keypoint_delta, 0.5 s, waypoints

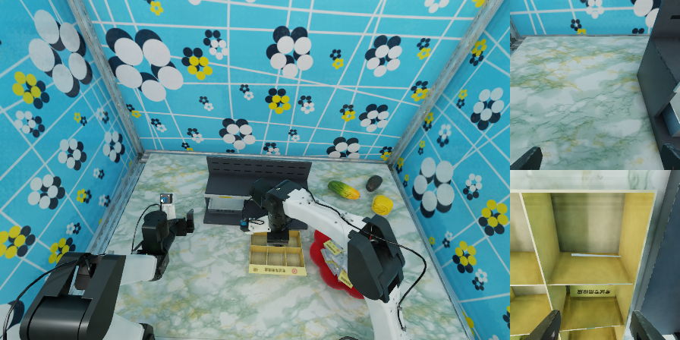R 95 734 375, 7 99 8, 3 -8 100, 56. L -244 715 448, 1 40 92, 100 -1 -1, 93. Camera 797, 2 74 67, 100 -3 0

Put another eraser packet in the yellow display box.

R636452483427488484457508471 L500500500
